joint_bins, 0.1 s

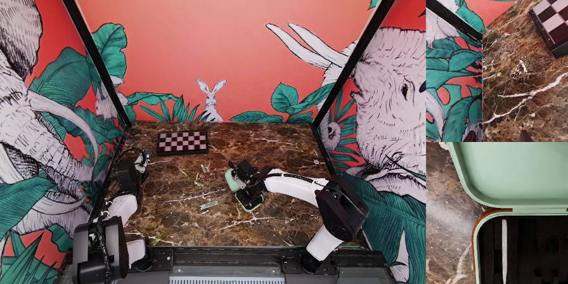R joints 43 97 58 -41 2 7, 242 -89 47, 14 9 -99, 56 -83 0, 2. L joints 9 70 24 21 -5 43, 352 397 139, 85 28 -44, -7 -77 -64, 33. Camera -121 55 880, 63 0 -78, 1 -100 1

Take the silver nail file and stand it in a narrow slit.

128 128 128 128 128 128 0 128 128 128 128 128 128 95
